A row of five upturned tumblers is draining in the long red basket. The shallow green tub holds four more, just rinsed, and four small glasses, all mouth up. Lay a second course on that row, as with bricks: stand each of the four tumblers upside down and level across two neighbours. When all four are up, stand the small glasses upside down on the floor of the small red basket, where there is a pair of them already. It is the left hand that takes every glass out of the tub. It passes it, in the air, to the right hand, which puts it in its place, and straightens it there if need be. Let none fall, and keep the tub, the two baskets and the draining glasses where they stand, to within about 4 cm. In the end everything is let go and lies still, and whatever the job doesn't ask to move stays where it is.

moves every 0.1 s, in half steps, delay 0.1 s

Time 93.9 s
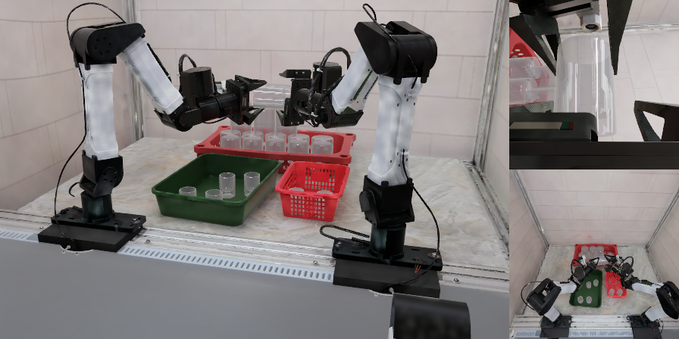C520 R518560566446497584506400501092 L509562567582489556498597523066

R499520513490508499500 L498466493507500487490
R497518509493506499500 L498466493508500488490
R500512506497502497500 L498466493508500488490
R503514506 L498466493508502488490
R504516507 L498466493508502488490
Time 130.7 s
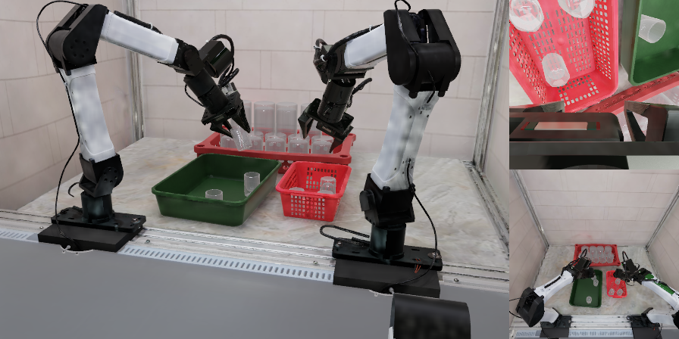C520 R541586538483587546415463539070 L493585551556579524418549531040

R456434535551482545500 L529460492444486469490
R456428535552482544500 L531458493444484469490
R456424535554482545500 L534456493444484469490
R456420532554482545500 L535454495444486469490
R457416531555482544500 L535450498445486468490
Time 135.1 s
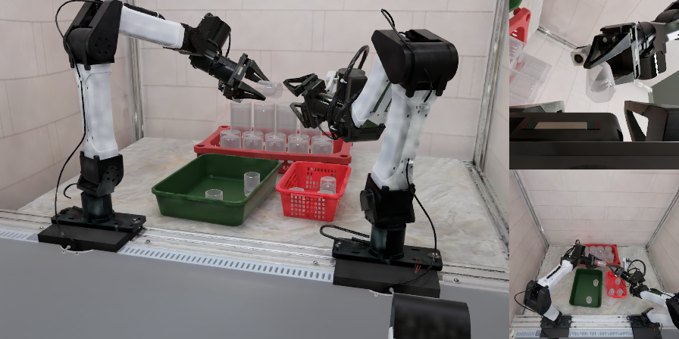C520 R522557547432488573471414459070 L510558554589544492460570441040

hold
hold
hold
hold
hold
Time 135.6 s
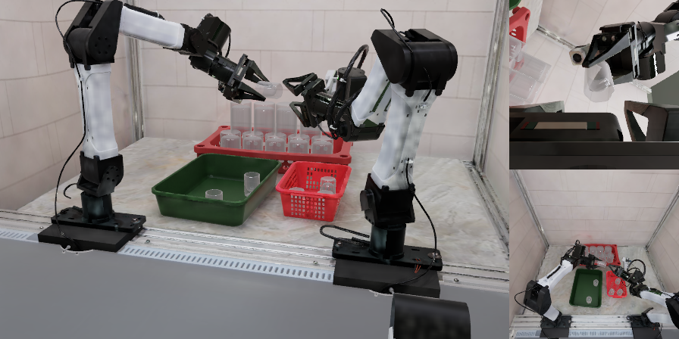C520 R522557547432488572471414458070 L510558554589545491459570441040

hold
R497498503
R492494506
R479494513
R468498516
R464504521
R472506521
R479502519497506500500
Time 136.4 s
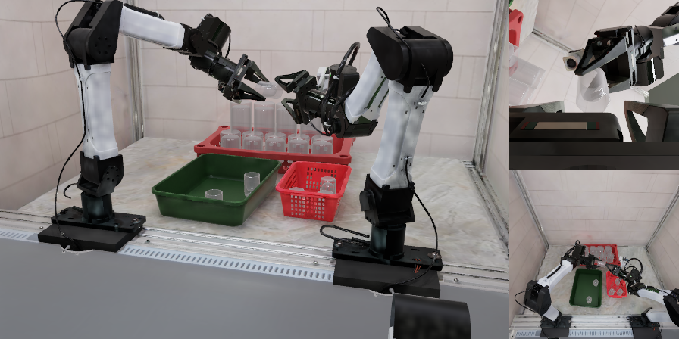C520 R516556550430488570472414457070 L510558554589545491459570441040

R485500516499506501500
R486502515
R489504514
R488502513
R492500509
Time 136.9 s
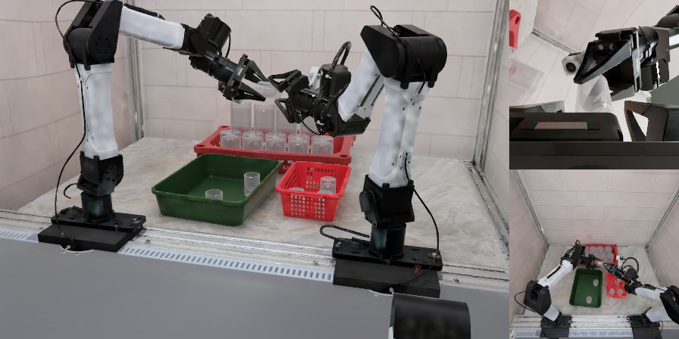C520 R513556552431488571472414457070 L510558554589545491459570441040

R496504504
R500508500
R501506499497502500500
R500508497
R500508497
R500508497
R500508497
R500508497
R500508497
R501508499
R501508499
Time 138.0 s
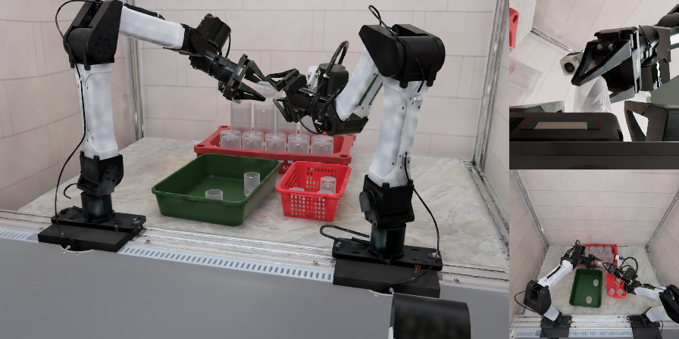C520 R512555553431487571472414457070 L510558554589545492459570441040

R501508499
R501508499
R501508499
R501508499
R500508497
R501508499
R501506499
R501506499497500500461
R501506499497500500461
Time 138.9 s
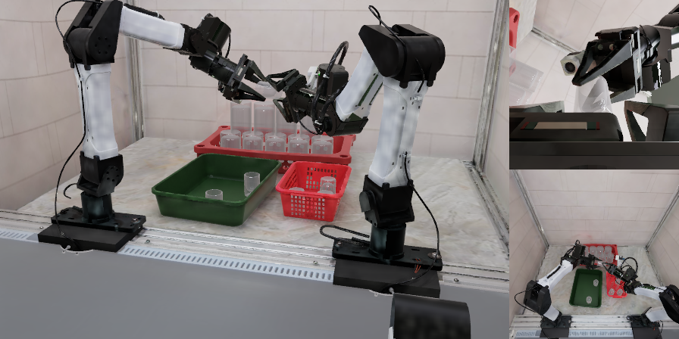C520 R512555553431487572471414458061 L510558554589545492459570441040

R501506499497500500480
R500504497497498500492
R500504497497498500492
R500504497497498500492
R500504497
R500504497
R500504497
R500504497
R501504499
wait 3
R503494494501498501490 L494504503499500501528
R505486489506498503490 L489508506497500503528
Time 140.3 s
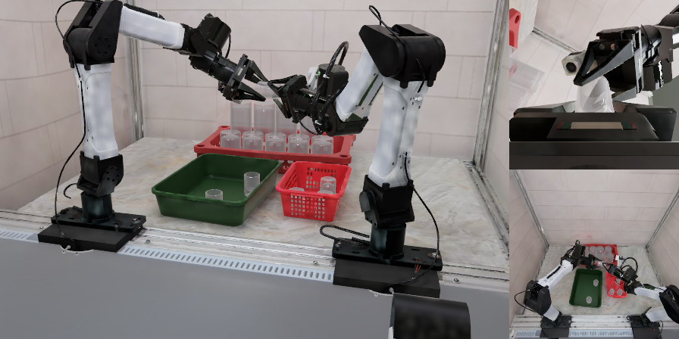C520 R512556553432488572471414459039 L510558554589545491459570441044

R518484481506498503490 L472506521497500503518
R528474477510500504490 L456506532
R533470479511500500490 L451506531500502503500
R531472485513500495490 L458506521502506504500
R523476497511496483490 L470514488510514512500
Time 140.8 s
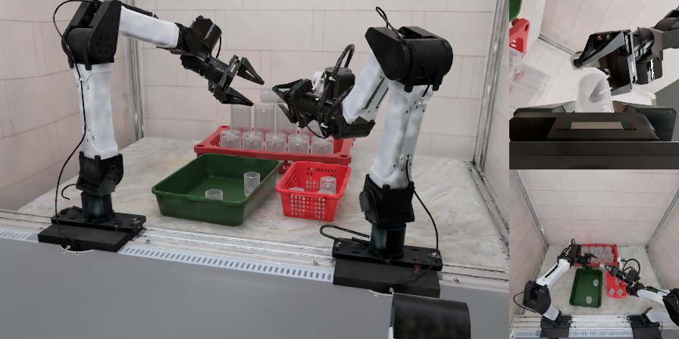C520 R515558549430491571471413461039 L504560559588546494460569440066

R517484502508492471490 L476524464516520521500
R513498507505488460490 L474544448518524531492
R510500510503486456490 L469556443522524538492
R504498507506488464490 L473550453516520532495
R506510505502486460490 L469556454519518535500
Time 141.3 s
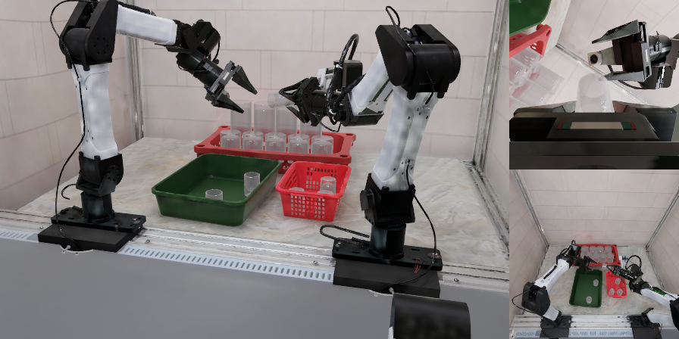C520 R519560549427505568460416462039 L499565554582557491446569452059

R509520505500484456490 L463566452521520539500
R514524511497484451490 L460574446524522545500
R516530512497482448490 L457574446524522547500
R517540511494482445490 L455574449527522547500
R522550512490484444490 L452574452527522547500
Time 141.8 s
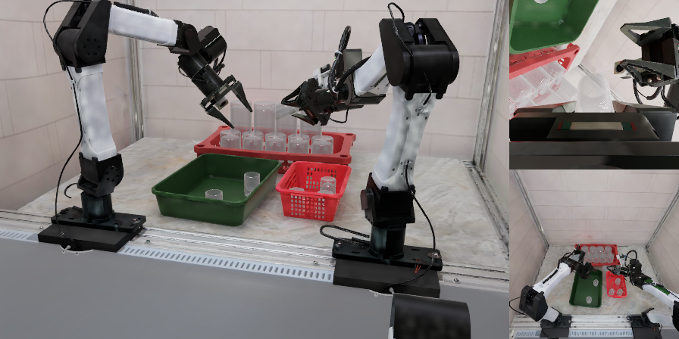C520 R522566549426528561443426464039 L494574545567574491427562471059

R523554511488484442490 L451572453528522549500
R524552509491484442490 L451570456530520550500
R523548508491482442490 L449570458530520550500
R523548505491482442490 L447570460533520550500
R523546508491482442490 L445568465533518550500
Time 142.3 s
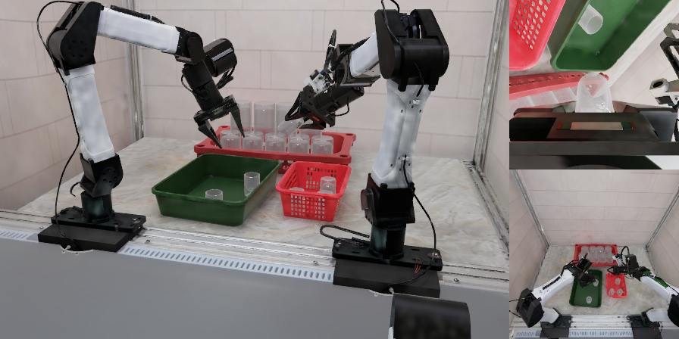C520 R525577550436560548424446465039 L487586532543590498410543498059

R526548508491482442490 L445564465533516550500
R524546506490480441490 L445564468533514550500
R526546508488480442490 L445564470534514551500
R529544508488480442490 L444562475533512550500
R529540508491482445490 L447556480531508546500
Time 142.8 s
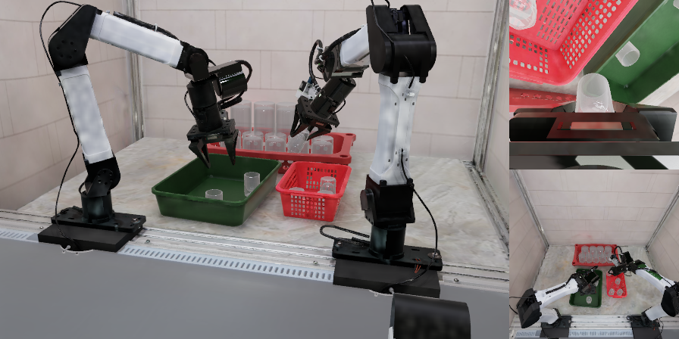C520 R530586551455582535413470461039 L480597522520597512404517520059

R521528506493486458490 L455546493524502539500
R521526506495486459490 L462534502518498531500
R520524511495486459490 L468524508513496524500
R517522514496486463490 L469522507510496521500
R515518514496488469490 L477518503506496517500
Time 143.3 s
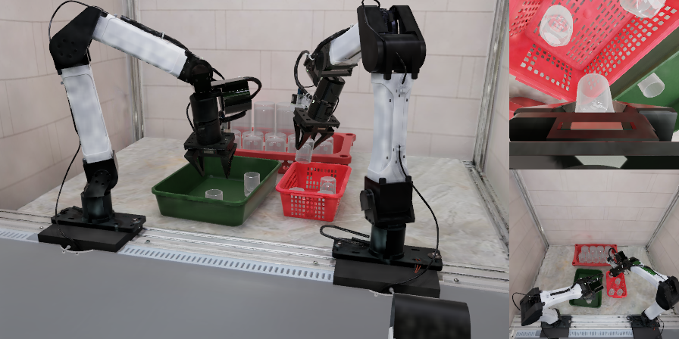C520 R533593550476594525411489455039 L477602519509597523404503527059

R513512512498490476490 L486512503505496513500
R512506514499492480490 L490508505502498510500
R508504515501492482490 L494506503502498507500
R505504515501492484490 L494506503502498507500
R502502516501494487490 L494506503502498507500
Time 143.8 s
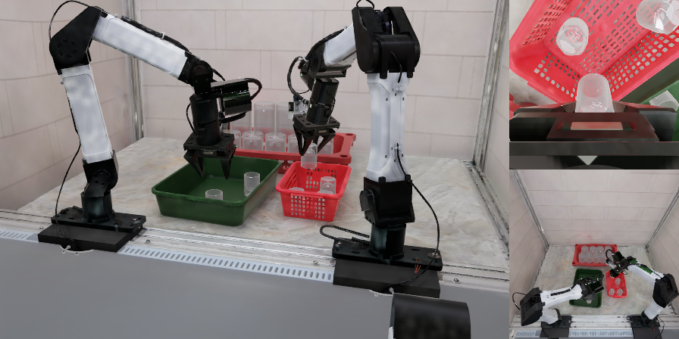C520 R536595550487597521412498452039 L477602519509597524404502527059

R500502511500496492490 L493506504500498508500
R499504507498498496490 L493506504500498508500
R497502509 L493506502500498508500
R496502510 L493506502500498508500
R496502510 L493506502500498508500
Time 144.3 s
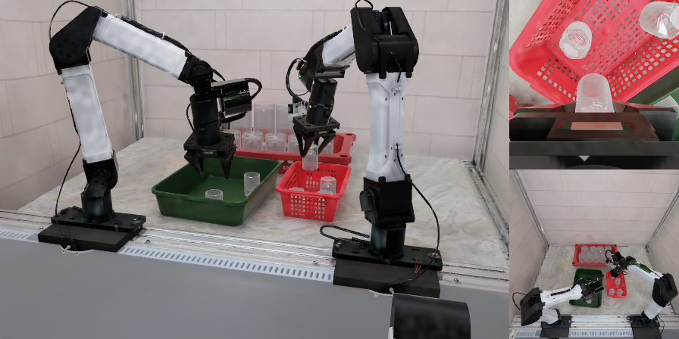C520 R536596549489597520412500452039 L477602519509597524404502527059

R496502510 L493506502500498508500
R497500511 L493506502500498508500
R496496510 L493506502500498508500
R499494507 L493506502500498508500
R499496504 L493506502500498508500
R500496503 L494504503502498507500
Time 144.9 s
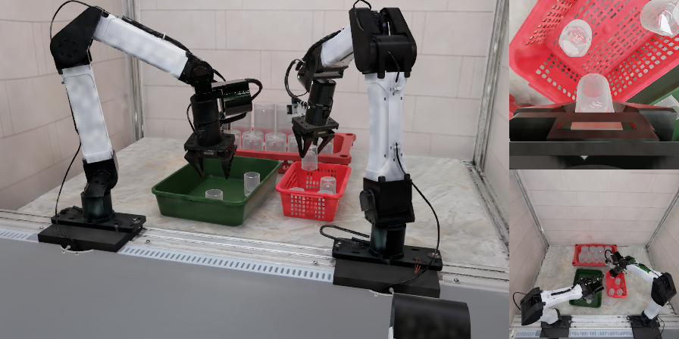C520 R536597550490597520412500452039 L477602519508597523404501527059

R500498503 L496500504
R499498504 L496498504
R499498504 L497500503
R499498504 L497500503
R499496504
R499496504 L497500503
R500498503
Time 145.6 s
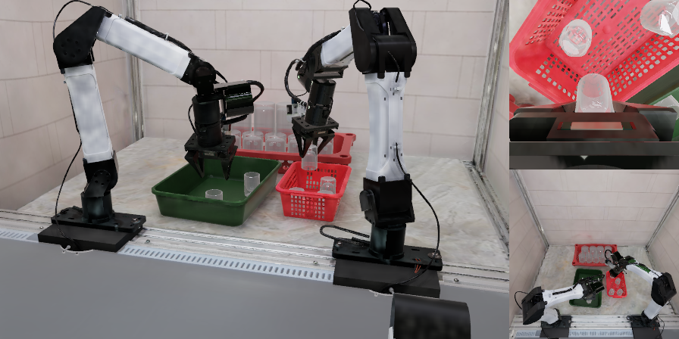C520 R536597550490597520412500452039 L477603520506597523404500526059

hold
hold
hold
hold
hold
